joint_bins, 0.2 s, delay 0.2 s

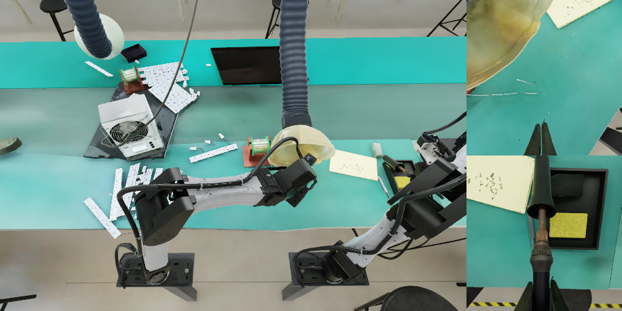R joints -56 103 87 -67 -12 -55, 237 -539 133, 26 1 -96, 2 -100 0, 15. L joints -67 105 75 -22 -14 -16, 230 -162 116, 47 -45 -76, -71 -71 -1, 0. Camera -146 25 842, 56 1 -83, 0 -100 -1

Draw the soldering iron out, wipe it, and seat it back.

130 130 128 130 128 130 0 138 121 127 113 135 140 0
